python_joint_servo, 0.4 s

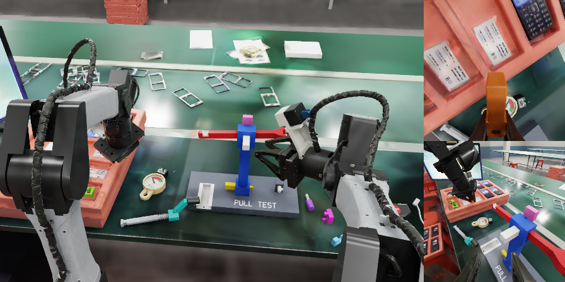R joints -9 63 39 -5 -63 -28, 298 -95 243, 52 82 -22, 85 -53 1, 37. L joints 2 97 72 -44 -9 -55, 383 242 119, 35 17 -92, 82 -53 21, 18. Camera -262 -45 730, 76 8 -64, 10 -99 0
right.servo_j([-0.158, 1.101, 0.672, -0.094, -1.104, -0.490])
right.gripper.move(0.037)
left.servo_j([0.037, 1.691, 1.256, -0.773, -0.152, -0.962])
left.gripper.move(0.018)

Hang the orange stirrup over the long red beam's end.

right.servo_j([-0.241, 1.126, 0.637, -0.075, -1.238, -0.541])
left.servo_j([-0.063, 1.533, 1.023, -0.369, -0.307, -0.689])
left.gripper.move(0.000)
